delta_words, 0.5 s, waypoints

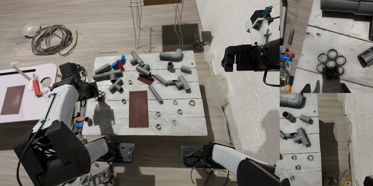R 267 395 260, 1 89 45, 100 1 -5, 95. L -307 620 283, -9 94 33, 97 1 25, 40. Camera 700, -10 91 40, 99 11 0

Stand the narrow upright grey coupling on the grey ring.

R right 0 L left 26 down 12 near 136 tipaway 4 ccw 17 tipleft 1 close 1
